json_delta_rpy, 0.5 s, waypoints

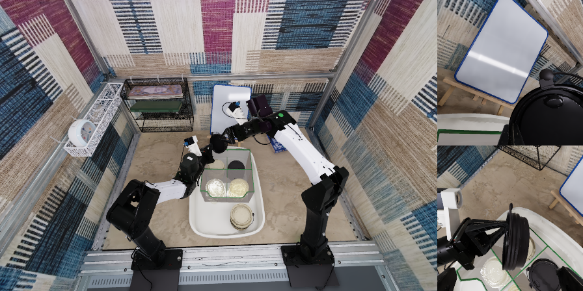R 401 -6 319, 35 67 -65, 68 -66 -31, 92. L 425 81 220, 90 -42 -6, -30 -73 62, 2. Camera -138 43 891, 64 0 -77, -3 -100 -2

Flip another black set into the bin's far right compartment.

{"right": {"position": {"x": 11.3, "y": 19.9, "z": -15.3}, "rotation": {"roll": 0.6, "pitch": -0.4, "yaw": 0.4}, "grip": 1.00}, "left": {"position": {"x": 3.7, "y": 1.5, "z": 36.2}, "rotation": {"roll": -3.4, "pitch": -5.9, "yaw": 0.8}, "grip": 0.00}}
